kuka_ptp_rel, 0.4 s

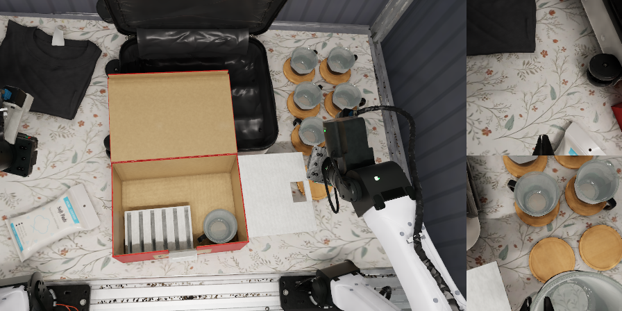R joints 14 63 55 -56 16 23, 258 -291 175, 48 -16 -86, -24 -97 4, 10. L joints 7 66 56 -48 12 19, 292 306 182, 54 -15 -83, -26 -97 1, 0. Camera 1 7 886, 35 -13 -93, -4 -99 12

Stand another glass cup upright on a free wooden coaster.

R: PTP_REL {A1 -16.65, A2 0.28, A3 -4.31, A4 6.07, A5 -8.98, A6 -13.58}
R: GRIP(0.0)
